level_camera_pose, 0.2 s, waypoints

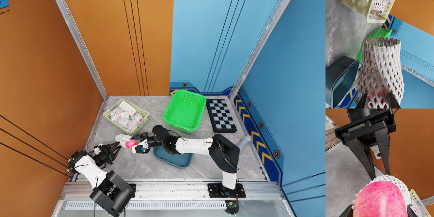R -169 688 329, -98 22 0, -15 -68 71, 55. L -249 701 326, 57 27 77, -18 -88 44, 25. Camera 879, 0 76 65, 100 0 0
R458672332402522500485432571055 L438675332557527577482412544025

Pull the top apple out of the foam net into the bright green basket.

R457673332403523498483431571014 L438676332557528577482412545000
